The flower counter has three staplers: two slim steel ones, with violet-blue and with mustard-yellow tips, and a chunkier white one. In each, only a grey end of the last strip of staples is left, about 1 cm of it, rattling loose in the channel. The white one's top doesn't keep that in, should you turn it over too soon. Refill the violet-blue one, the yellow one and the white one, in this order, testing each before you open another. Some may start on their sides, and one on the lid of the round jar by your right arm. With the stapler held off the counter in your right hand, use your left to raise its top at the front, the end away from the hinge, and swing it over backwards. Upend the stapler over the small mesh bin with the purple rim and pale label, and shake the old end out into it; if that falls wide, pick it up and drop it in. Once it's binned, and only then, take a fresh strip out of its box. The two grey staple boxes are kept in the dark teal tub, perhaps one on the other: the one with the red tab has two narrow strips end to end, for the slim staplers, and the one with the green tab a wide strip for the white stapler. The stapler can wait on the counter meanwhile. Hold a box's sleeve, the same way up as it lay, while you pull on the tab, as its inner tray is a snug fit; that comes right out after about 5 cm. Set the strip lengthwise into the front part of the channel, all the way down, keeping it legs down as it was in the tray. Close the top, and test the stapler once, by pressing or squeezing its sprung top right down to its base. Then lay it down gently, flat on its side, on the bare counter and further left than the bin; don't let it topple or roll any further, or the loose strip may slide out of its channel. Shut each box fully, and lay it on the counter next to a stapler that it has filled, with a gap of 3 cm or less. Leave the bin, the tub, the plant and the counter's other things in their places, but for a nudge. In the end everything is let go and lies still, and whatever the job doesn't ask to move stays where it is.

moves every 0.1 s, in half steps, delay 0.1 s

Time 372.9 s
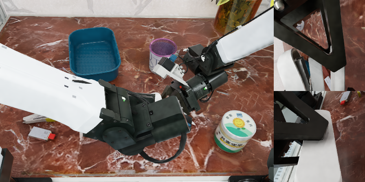C549 R512620339415528455477557579028 L504617341513561578497579439060

hold
L480500495
L465498492
L454498491
L463498493
L468498496
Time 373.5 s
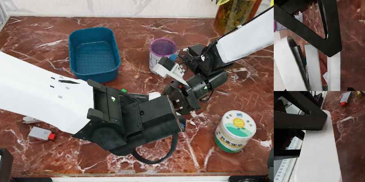C549 R512620339415528455477557579028 L501616340514562577497578438060

R501504498 L470498497
R501504498 L468496498
R501504498 L471494499
R501504498 L473494499
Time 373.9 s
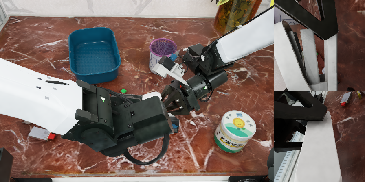C549 R512620339415527455477557579028 L497616339515562577497578438060

R502504500 L473496499
R502504500 L471498499
R501504498 L477498500
R501504498 L484498500
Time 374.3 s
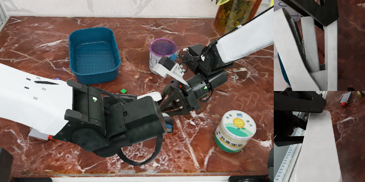C549 R512620339415527455477557579028 L495616339515562577497578437060

R501504498 L488498501
R502504500 L490498501
R501504498 L490498502
L490498502
L490498502
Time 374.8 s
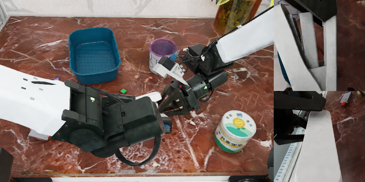C549 R512620339415527455477558579028 L494616339514562577496578437060

L492498502502498501495
L495496503502498501495
L497496503502498501492
L499496504502498500492
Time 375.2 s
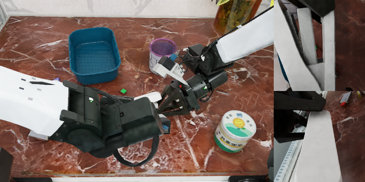C549 R512620339415527455477558578028 L493616338514563577495578437055

L499496504504498499492
L501496504502498500492
L500496502502500500492
L502498501502500500492
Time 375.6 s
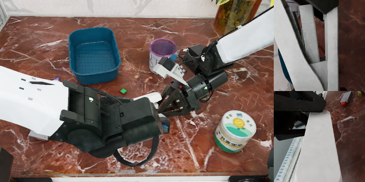C549 R512620339415527455477558578028 L493616339513562577496578438043

L502498501500500500492
L502500500500500498492
L504500499500500498492
L502500500500500498495
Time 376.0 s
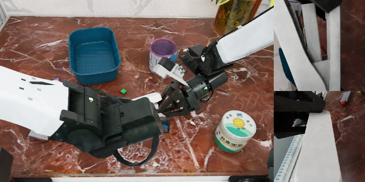C549 R512620339415528455477558578028 L492615339513562578496579438037

L502500500500500498495
L502500500500500498506
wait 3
R500500502502500500523
R500500502502500500523
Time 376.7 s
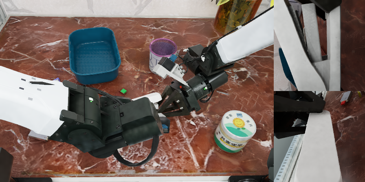C549 R512620339415528455478558578029 L492615339513562578496579438037

R500500502502500500520
hold
hold
hold
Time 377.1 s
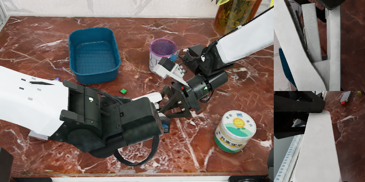C549 R512620339415528455478558578050 L493615339513561578496579438037

R515494509
R529490515
R541484523
R547484521
R541482514507508502494 L476508512488512501500
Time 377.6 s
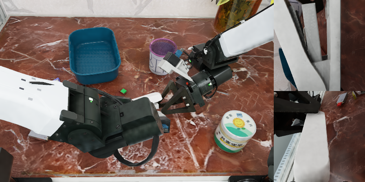C549 R516619343414528457479556580050 L493615339513561578496579438037

R534480512514518507494 L451516527477522500500
R520482505514516507500 L453512526480522501500
R501474520523522509488 L455510519477530500500
R485474539528528512488 L463516509471540501500
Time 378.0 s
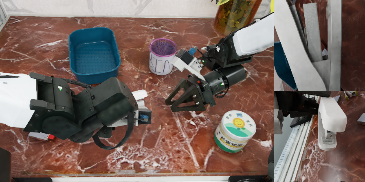C549 R521618344411529464484553583042 L484617343516568572496573432037

R486476534521526511494 L467518506474536502500
R471468550526530514489 L459516500474540502500
R456464563529534517489 L456522488468548504500
R461470549524528515493 L461524483472540505500
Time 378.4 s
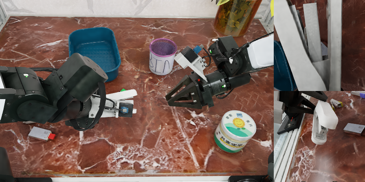C549 R520617347406529479494544589026 L475618346525575561491565424036

R448456563531532515488 L458524473470546503500
R437446578537538517488 L461530460463554501500
R423440577542542518484 L448536457459552500500
R418436583543546522490 L457540445458556498500
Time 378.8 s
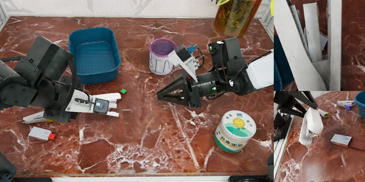C549 R513616352404527494505536593006 L464621347530583547482554417036

R438444571534538520500 L487528441466554494500
R442446572534540520500 L500532436465552492500
R440440573536542520500 L504532435465552490500
R445444561532536519500 L505526447470542489500
